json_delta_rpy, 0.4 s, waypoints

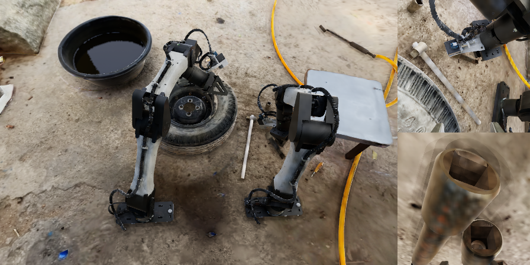R 255 -324 28, -27 -20 -94, 71 -70 -5, 29. L 380 -70 206, -25 -82 -52, -64 -26 73, 36. Camera -181 39 879, 50 -2 -86, -5 -100 -1

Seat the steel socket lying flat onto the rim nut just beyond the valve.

{"right": {"position": {"x": 4.0, "y": -0.2, "z": -10.0}, "rotation": {"roll": 0.5, "pitch": -1.3, "yaw": 0.2}, "grip": 0.30}, "left": {"position": {"x": -0.1, "y": -0.2, "z": 0.3}, "rotation": {"roll": 0.0, "pitch": -0.4, "yaw": -0.4}}}
